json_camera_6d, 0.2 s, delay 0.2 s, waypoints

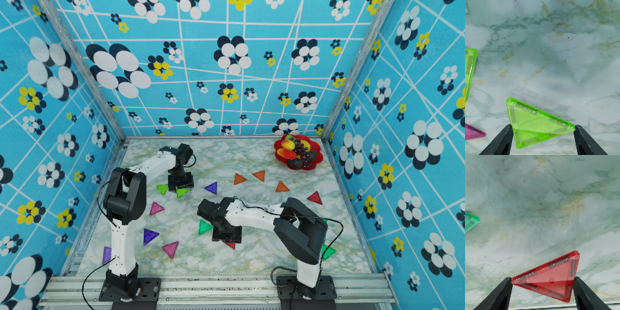R -19 329 835, 1 65 76, 100 6 -6, 62. L -226 161 979, -1 66 75, 98 -14 14, 62. Camera 898, 0 -64 -77
{"right": {"position": [-0.019, 0.329, 0.835], "rotation": [0.084, -0.760, 0.644, 0.996, 0.057, -0.062], "gripper": 0.062}, "left": {"position": [-0.226, 0.161, 0.979], "rotation": [-0.199, -0.738, 0.644, 0.980, -0.145, 0.137], "gripper": 0.062}}

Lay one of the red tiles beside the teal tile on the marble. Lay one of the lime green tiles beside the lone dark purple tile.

{"right": {"position": [-0.062, 0.323, 0.833], "rotation": [0.061, -0.762, 0.645, 0.998, 0.041, -0.046], "gripper": 0.050}, "left": {"position": [-0.164, 0.165, 0.964], "rotation": [-0.204, -0.745, 0.635, 0.979, -0.156, 0.132], "gripper": 0.050}}
